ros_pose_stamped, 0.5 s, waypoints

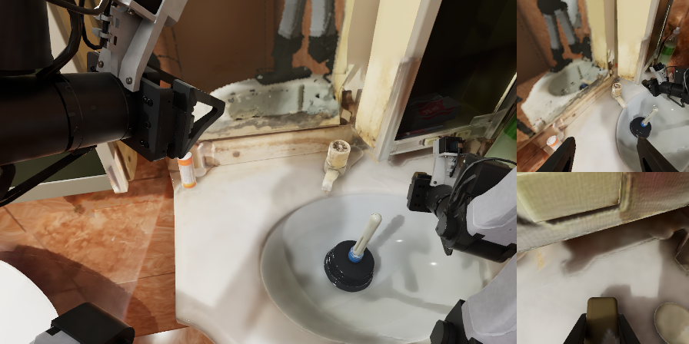R 362 -316 19, 86 -8 -51, -10 -100 0, 26. L 206 99 339, 73 -57 -39, -61 -79 1, 59. Camera -84 22 543, 67 2 -74, 2 -100 0
right_pose: {position: {x: 0.3622, y: -0.3157, z: 0.0190}, orientation: {x: 0.868, y: -0.043, z: 0.495, w: 0.024}}
right_gripper: {position: 0.0255}
left_pose: {position: {x: 0.2057, y: 0.0985, z: 0.3391}, orientation: {x: 0.789, y: -0.268, z: 0.522, w: 0.181}}
left_gripper: {position: 0.0588}

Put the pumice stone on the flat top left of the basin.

right_gripper: {position: 0.0195}
left_pose: {position: {x: 0.2074, y: 0.0929, z: 0.3383}, orientation: {x: 0.789, y: -0.284, z: 0.512, w: 0.186}}
left_gripper: {position: 0.0598}
